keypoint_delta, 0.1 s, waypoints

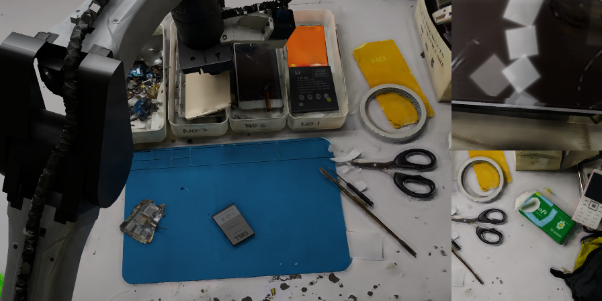R 286 382 272, 1 87 48, 100 0 -1, 93. L -44 653 484, 11 99 8, 10 7 -99, 0. Camera 704, -4 88 48, 100 4 0

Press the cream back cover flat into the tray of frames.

R500500500 L504468498510499505511499505
